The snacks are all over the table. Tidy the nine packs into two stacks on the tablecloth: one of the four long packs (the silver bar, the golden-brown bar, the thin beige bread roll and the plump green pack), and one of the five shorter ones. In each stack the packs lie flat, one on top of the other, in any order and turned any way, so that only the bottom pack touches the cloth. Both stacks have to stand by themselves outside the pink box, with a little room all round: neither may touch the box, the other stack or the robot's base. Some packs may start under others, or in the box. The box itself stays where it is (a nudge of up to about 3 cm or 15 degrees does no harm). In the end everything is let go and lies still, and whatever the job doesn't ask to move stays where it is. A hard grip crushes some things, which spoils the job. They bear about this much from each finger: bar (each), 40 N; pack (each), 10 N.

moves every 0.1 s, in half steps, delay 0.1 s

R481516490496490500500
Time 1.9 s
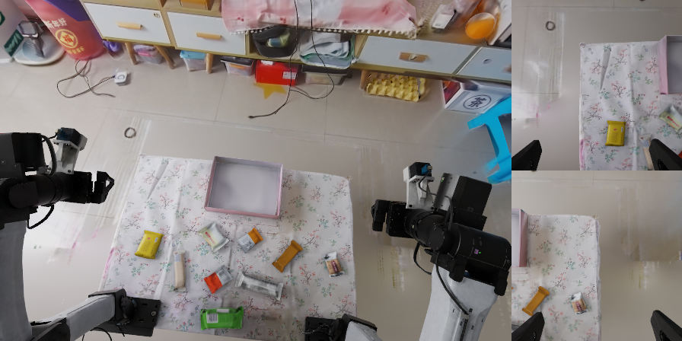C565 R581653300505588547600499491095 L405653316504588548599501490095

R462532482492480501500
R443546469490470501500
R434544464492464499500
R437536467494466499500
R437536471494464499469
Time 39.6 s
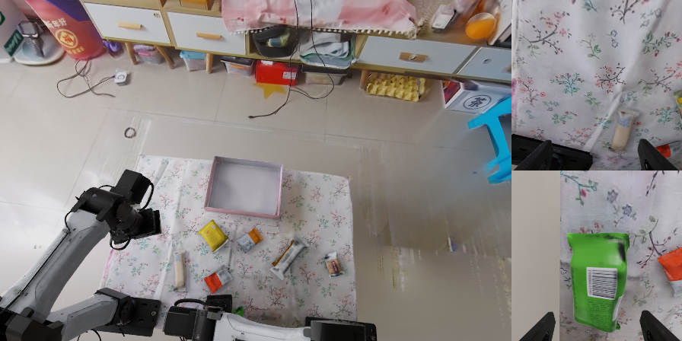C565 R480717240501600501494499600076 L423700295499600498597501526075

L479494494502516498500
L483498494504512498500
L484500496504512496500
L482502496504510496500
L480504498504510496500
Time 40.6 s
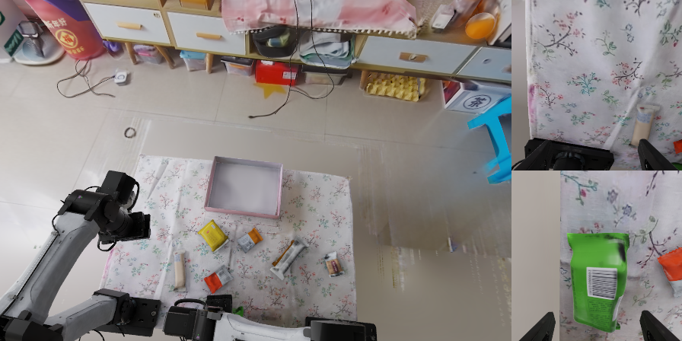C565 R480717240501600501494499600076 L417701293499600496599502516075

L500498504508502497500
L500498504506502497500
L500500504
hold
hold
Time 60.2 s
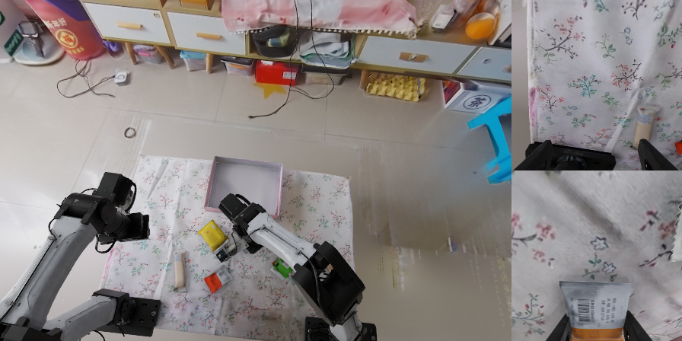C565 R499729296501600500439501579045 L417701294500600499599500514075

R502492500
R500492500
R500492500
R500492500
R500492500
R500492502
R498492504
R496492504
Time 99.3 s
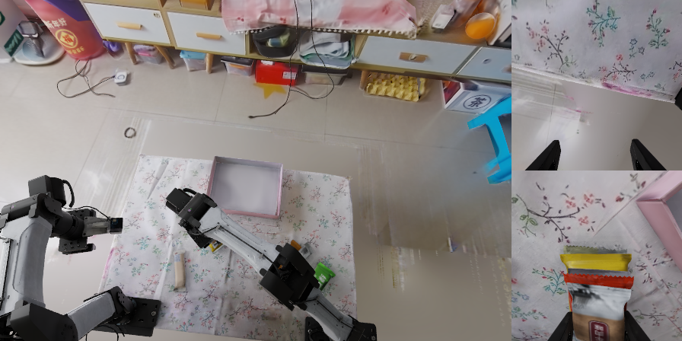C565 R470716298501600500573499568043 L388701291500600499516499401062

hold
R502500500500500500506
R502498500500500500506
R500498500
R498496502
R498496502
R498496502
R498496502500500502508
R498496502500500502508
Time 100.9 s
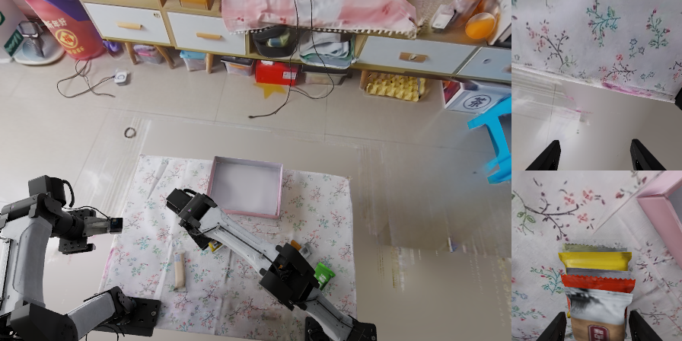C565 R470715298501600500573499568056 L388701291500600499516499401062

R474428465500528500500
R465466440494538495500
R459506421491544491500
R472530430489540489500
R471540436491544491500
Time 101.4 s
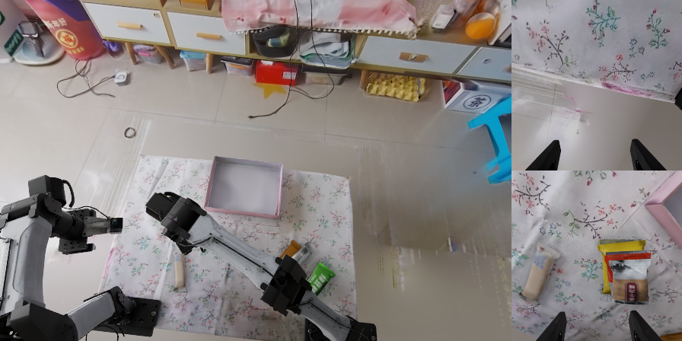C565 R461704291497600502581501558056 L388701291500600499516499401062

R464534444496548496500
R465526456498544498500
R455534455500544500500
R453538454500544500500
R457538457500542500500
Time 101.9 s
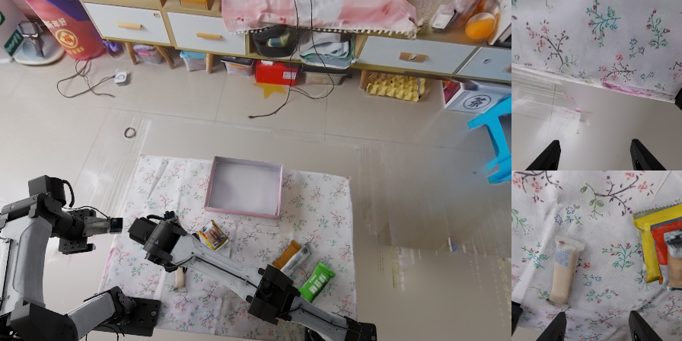C565 R454710279500600499592501539056 L388701291500600499516499401062

R462536465500538502500
R469532474502532502500
R476528483502528502500
R479528486502524500500
R485530488500520498500
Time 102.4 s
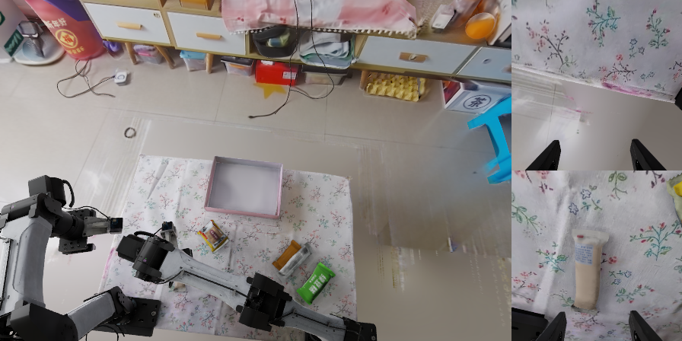C565 R448715272498600500597502523056 L388701291500600499516499401062

R489530491500516498500
R491526495502514500500
R492524497502512500500
R496526496500510500500
R496520496502508500500
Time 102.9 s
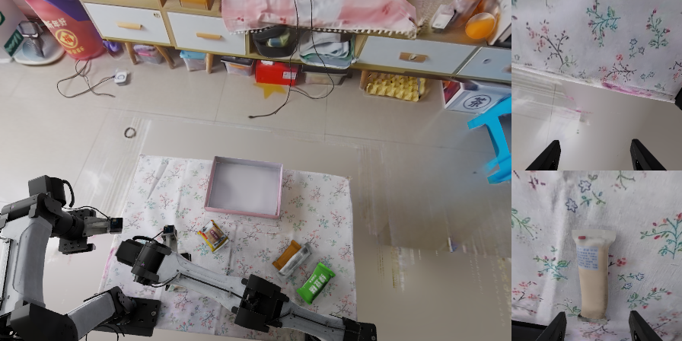C565 R446720271499600500599501516056 L388701291500600499516499401062

R498516496502506500500
R496504498
R496498498
R498494500
R498494500
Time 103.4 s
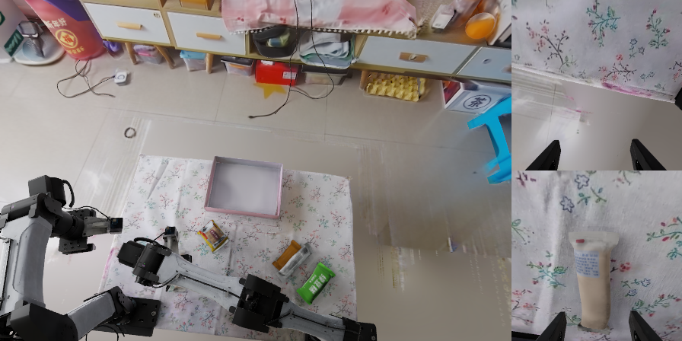C565 R446723271499600499599501514056 L388701291500600499516499401062

R500494498
R500494500
R502494500
R502494502
R502494504
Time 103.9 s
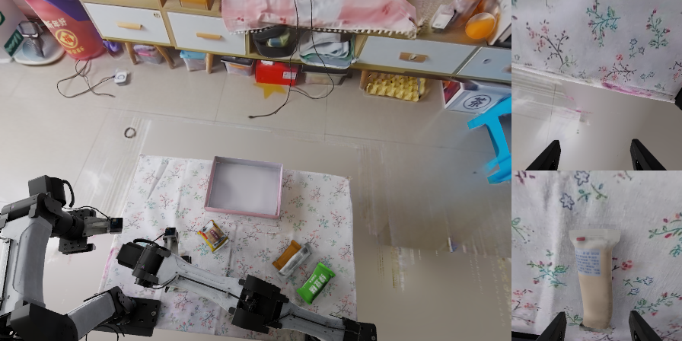C565 R445723270499600499599501513056 L388701291500600499516499401062

R500490504
R498490504
R498490502
R498490502
R498492502
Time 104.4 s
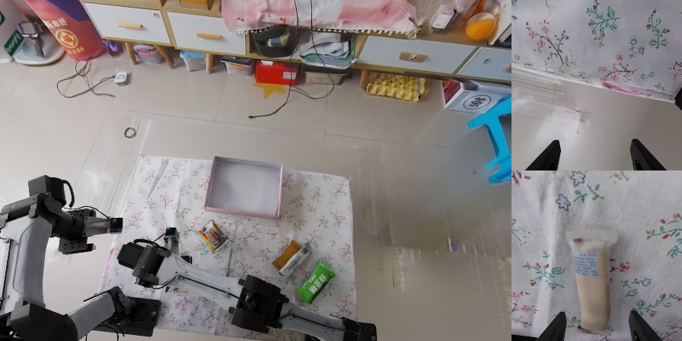C565 R446723270500600500599500513056 L388701291500600499516499401062

R498494502
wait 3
R510480501500504500500
R522458502498508500500
R550456504498516498500
R578462503498522498500
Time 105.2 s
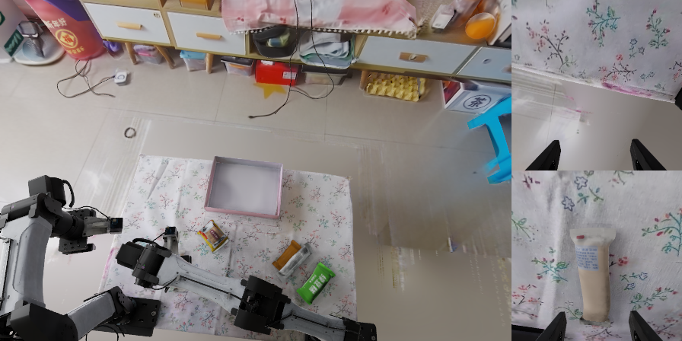C565 R446719270498600501599502512056 L388701291500600499516499401062

R596478507498528496500
R589490514500530500505
R576498519502530504505
R577506515500530502500
R579504513500528502500
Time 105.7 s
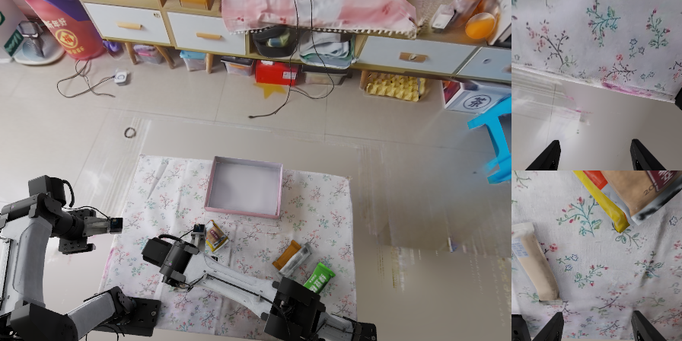C565 R466712270500600500600500496061 L388701291500600499516499401062

R579502513500528502500
R583502511500528502500
R583502511500530502500
R585504510500530500500
R585506510500528500500
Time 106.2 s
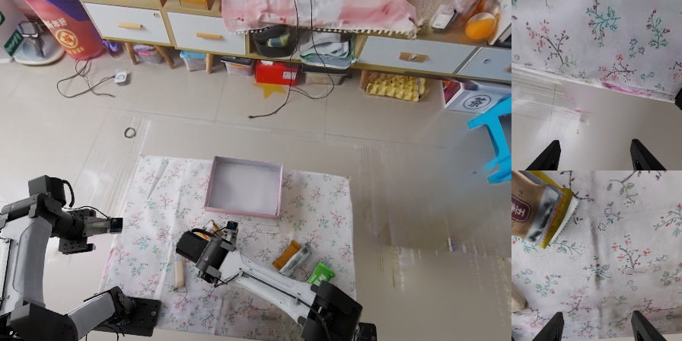C565 R484710272499600500598501479061 L388701291500600499516499401062

R586506508498528498500
R588506508498528498500
R590506508498528498500
R592508504496528498500
R592506504496526496500
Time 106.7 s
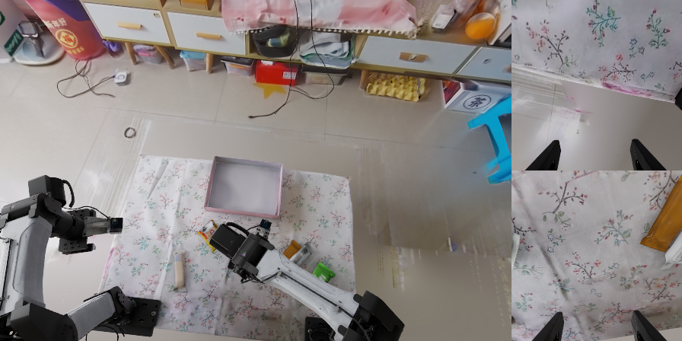C565 R501708274498600501592502461061 L388701291500600499516499401062

R592506502496526496500
R593512500494526495500
R597516499494526495500
R591518496493522493500
R563518493493514493500
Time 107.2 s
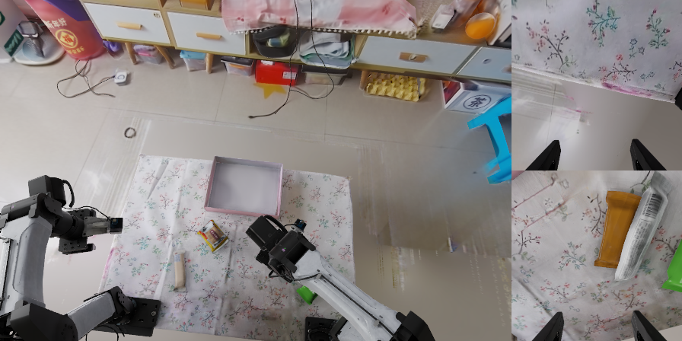C565 R519706277497600503583504444061 L388701291500600499516499401062

R549526491493508493500
R545534491491506493500
R545538491491508495500
R539532496494508497500
R527526495496504498500
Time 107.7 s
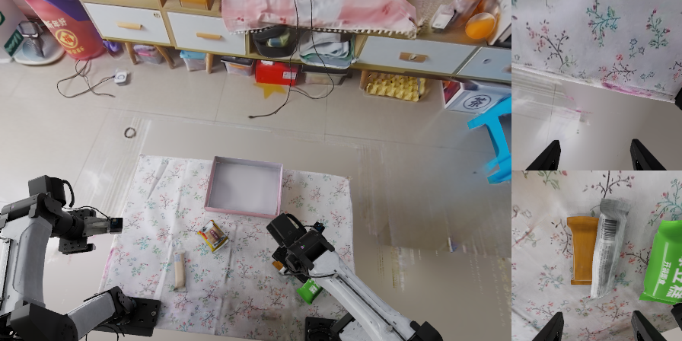C565 R529709277499600501577502436061 L388701291500600499516499401062

R517526496
R511530495
R509534495494500497500
R509536495494500497500
R509536495494500497500
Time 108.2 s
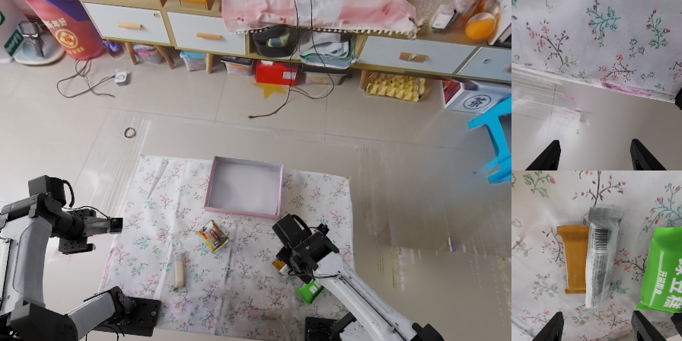C565 R531711277499600502576502435061 L388701291500600499516499401062

R509532495494500497500
R507526495494500497500
R507522495494500497500
R507520493492500497500
R507520491492500495500
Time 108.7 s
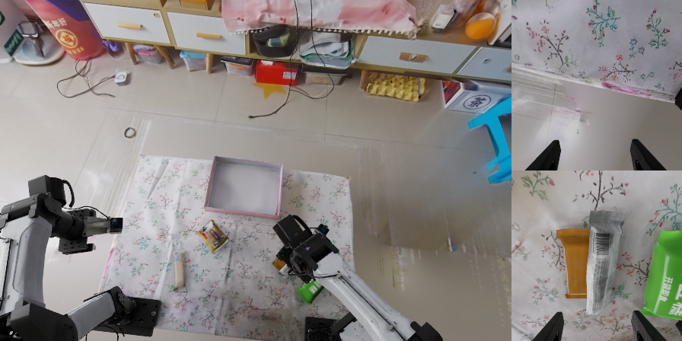C565 R531713278498600503575504434061 L388701291500600499516499401062

R507520491492500495500
R507518491492498495500
R505514492494498497500
R502506496
hold
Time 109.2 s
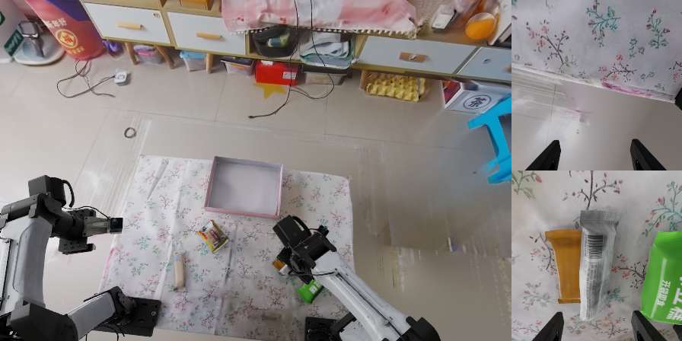C565 R533715276500600500575500434061 L388701291500600499516499401062

hold
hold
R500506502498504500485
R502512504498506500485
R501516506498508500492
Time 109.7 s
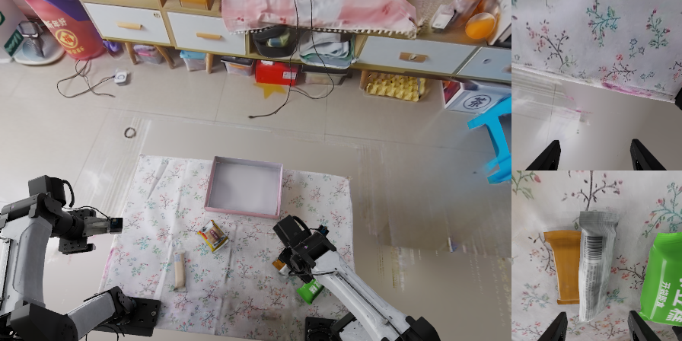C565 R533716277500600500575500434051 L388701291500600499516499401062

R499516506500510502500
R499516506502510502500
R499516506502512502500
R497516506500510502500
R496518504500508502500
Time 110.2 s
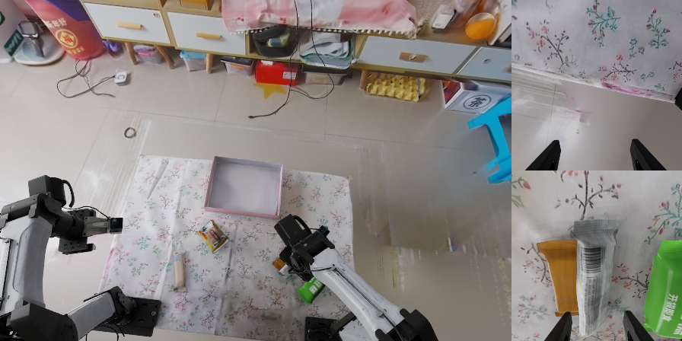C565 R533719277500600499573499432047 L388701291500600499516499401062

R496516502500506502500
R496516500500506502500
R496516502502506502500
R496516502
R496516502
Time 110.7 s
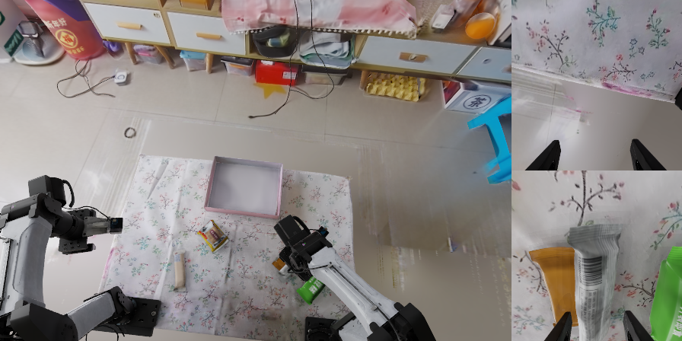C565 R534723278500600499572499431047 L388701291500600499516499401062

R496516502
R496514502
R496512502
R496508502
R496504502
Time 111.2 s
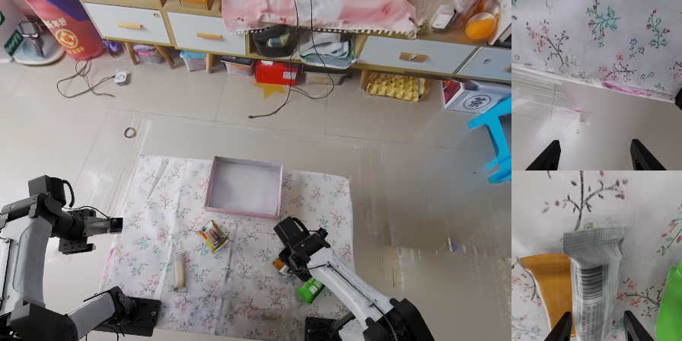C565 R533725278500600500572500431047 L388701291500600499516499401062

hold
hold
hold
hold
R503500494
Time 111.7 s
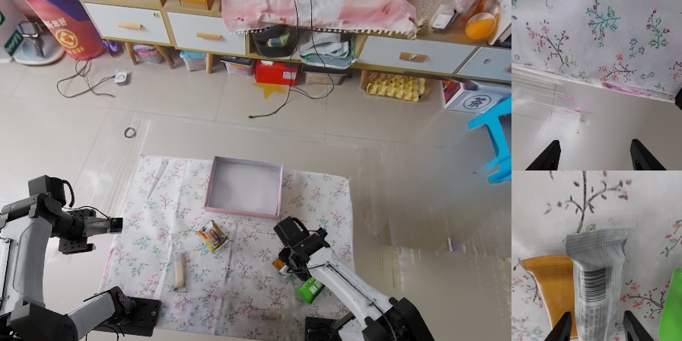C565 R533726278500600500572500430047 L388701291500600499516499401062

R505498492
R507494489
R509488489
R512484487
R514482485
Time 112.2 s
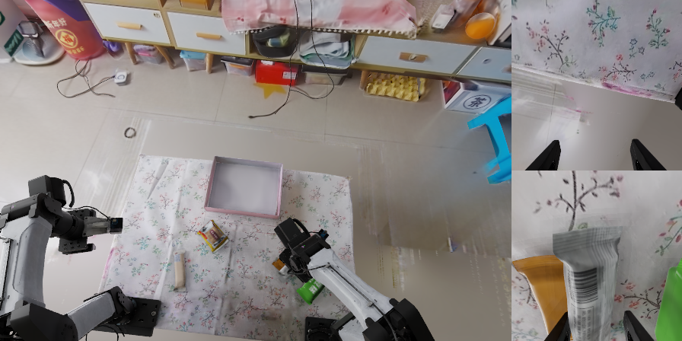C565 R534726277500600500571500429047 L388701291500600499516499401062

R511484489500500500495
R509488491498500500495
R507492493498498500495
R505492492498498500495
R503492494500498500495
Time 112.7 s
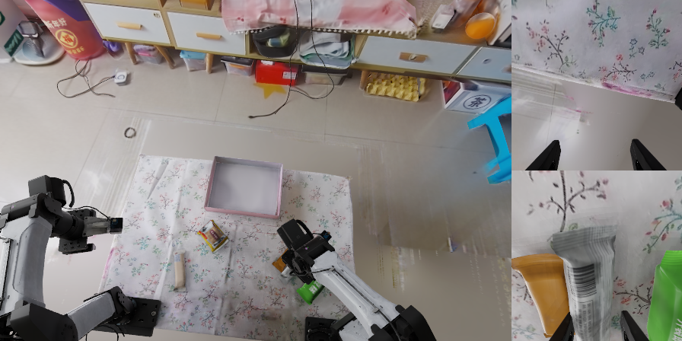C565 R535725276500600500570500429040 L388701291500600499516499401062

R503492494500498500495
R502492496500498500495
R502494498500498500495
R500498498500498500495
R500498500500498500495
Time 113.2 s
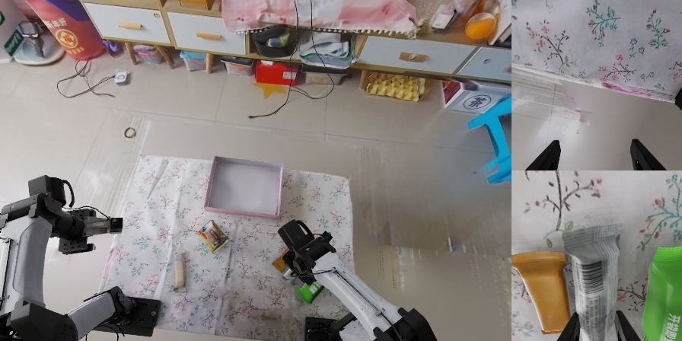C565 R536724275500600499570499429031 L388701291500600499516499401062

R500498502500500500495
R498500502500500500495
R498500502502500500495
R498500502502500500495
R498500502502500500495
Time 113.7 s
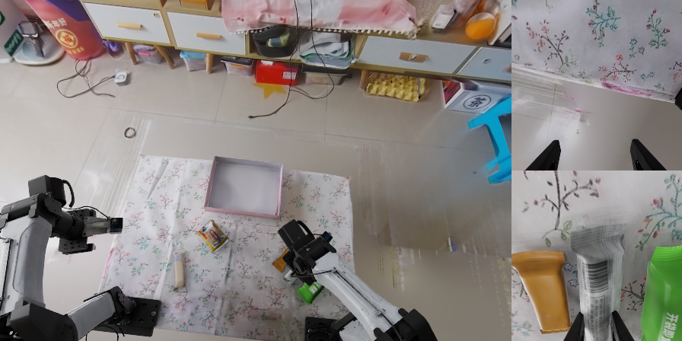C565 R536724275500600499571499429024 L388701291500600499516499401062

R500500504500500500495
R500502504500500500495
R500502504500500500495
R498500502500500500509
hold
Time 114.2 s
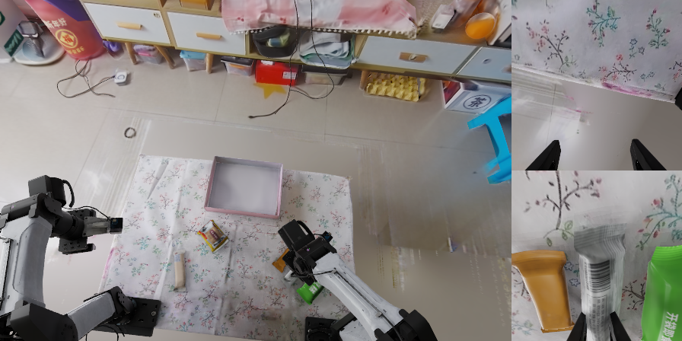C565 R536724275500600499571500429021 L388701291500600499516499401062

hold
hold
R500484502
R500466502502500502500
R479458504513498512500
R459454505524498523500
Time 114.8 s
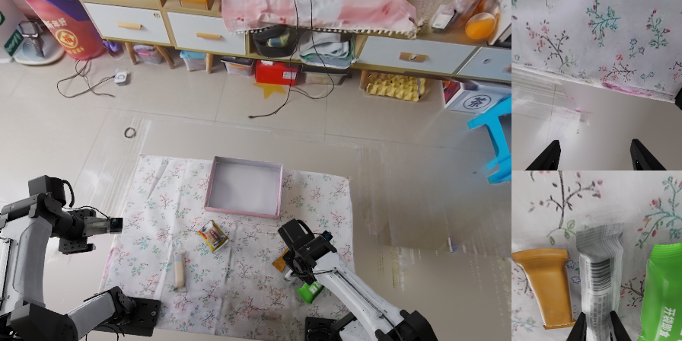C565 R535722276500600500571500429021 L388701291500600499516499401062

R443464506529498531500
R431478504530498536500
R427494506530500536500
R422496509532502538500
R417492519535504542500
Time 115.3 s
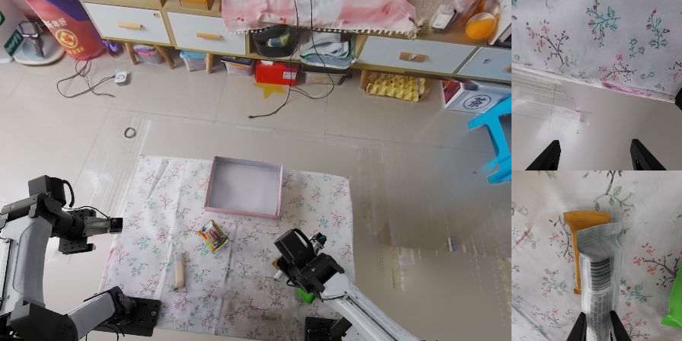C565 R527717275485598514572521434021 L388701291500600499516499401062

R415488525537504544500
R412486528539504547500
R410484532541504547500
R410480534543504547500
R414478535541506547500
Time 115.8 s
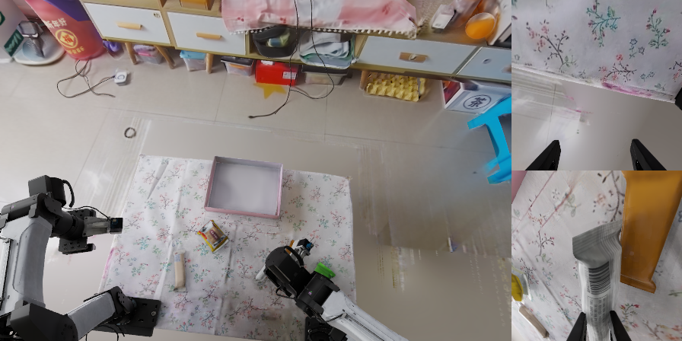C565 R512719275462587532566549443021 L388701291500600499516499401062

R434476533534506538500
R442476534530508536500
R448478528526506533500
R453484523525504531500
R457482521523504529500
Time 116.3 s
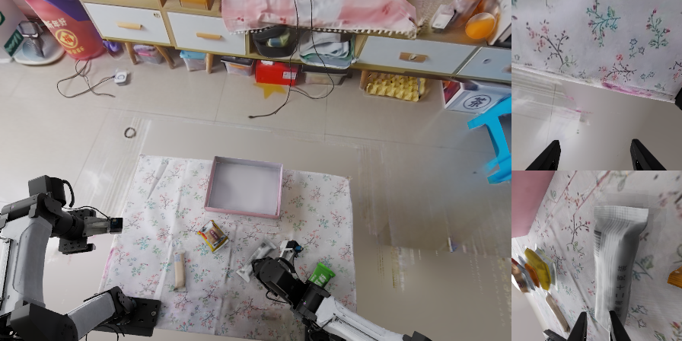C565 R502720277448574543556567452021 L388701291500600499516499401062

R464476520521504525500
R468478519520504522500
R474482515518504520500
R480492514514504520500
R481494512514504518500
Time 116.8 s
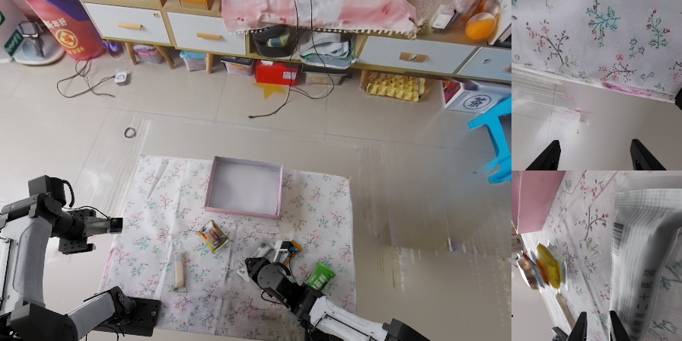C565 R497721278443566549550575458021 L388701291500600499516499401062

R483490512512504517500
R489488507509504513500
R495488506507504511500
R496488504505504509500
R496488504505502509500
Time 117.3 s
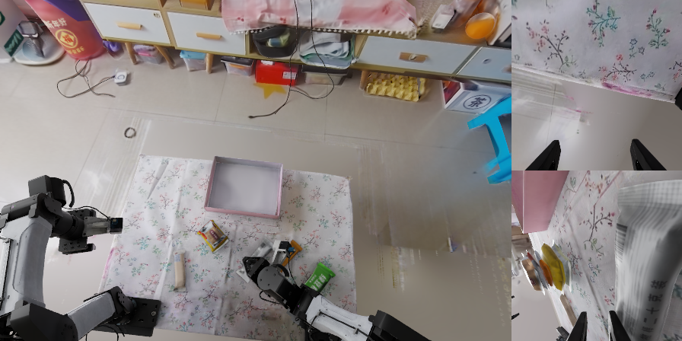C565 R496722280440562551547579460021 L388701291500600499516499401062

R496490504505502507500
R498490504505502507500
R498492504
R500496502
hold
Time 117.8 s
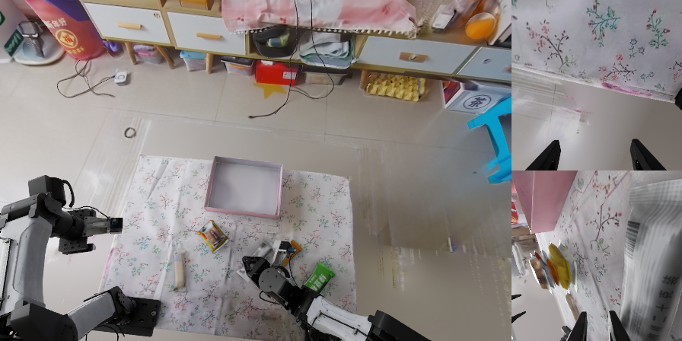C565 R495720280439558553544581461021 L388701291500600499516499401062

hold
hold
hold
hold
R504498498491500489514
R508492499482500480500
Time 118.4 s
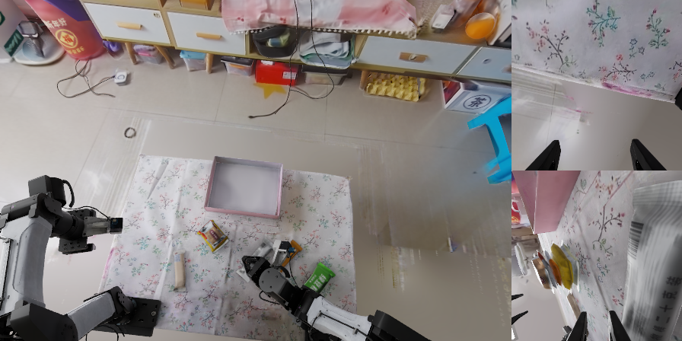C565 R495720280439558553543581461023 L388701291500600499516499401062

R510486501473498471494
R516488498466496464487
R527502491461496455493
R534514482455494449500
R539522476454492446500
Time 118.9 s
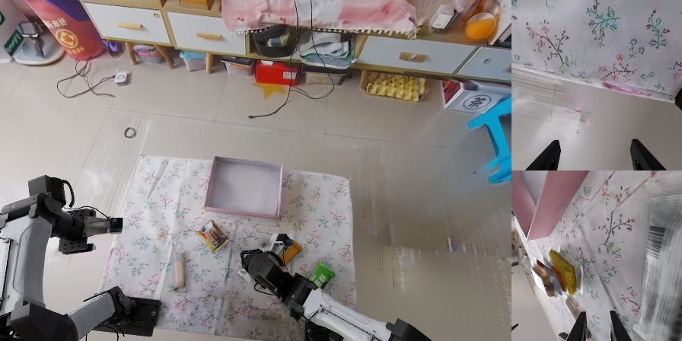C565 R494716283447570547552571453021 L388701291500600499516499401062

R541526474452492446500
R545528473452492446540
R545524473453492448540
R543520475455492449524
R543518473455494451500
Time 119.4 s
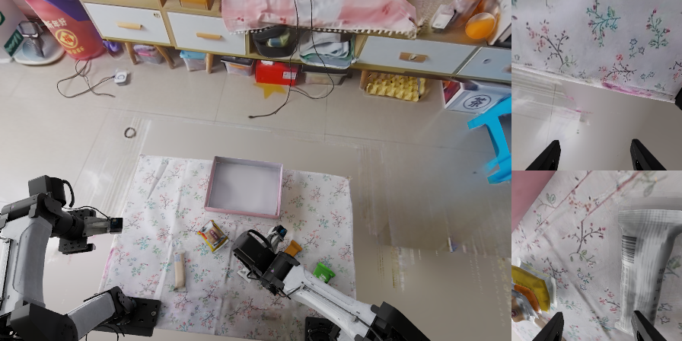C565 R497718283469591527569541440061 L388701291500600499516499401062

R539512474464494462500
R539510474466496466500
R539508476468496466500
R532506480469496468500
R528502481476496477500
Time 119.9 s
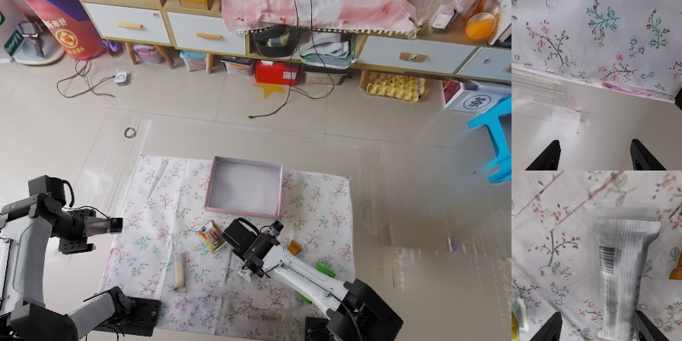C565 R500721283490599510576514436064 L388701291500600499516499401062

R527498479482496484500
R524492481485498490500
R518492486489498493500
R513492487489500495500
R511492489491500495500
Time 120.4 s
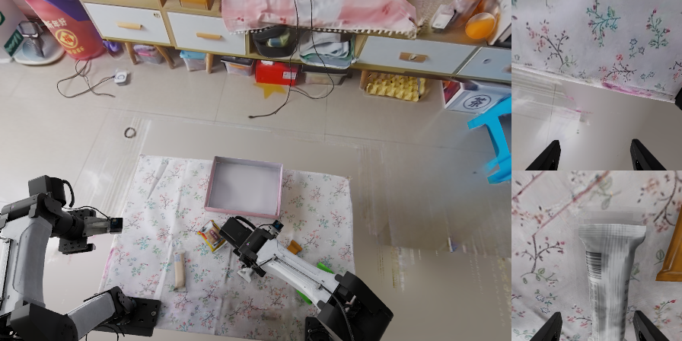C565 R502722282498600503577503437064 L388701291500600499516499401062

R511494489492500495500
R509498491494498495500
R507500493494498495500
R502500496
hold
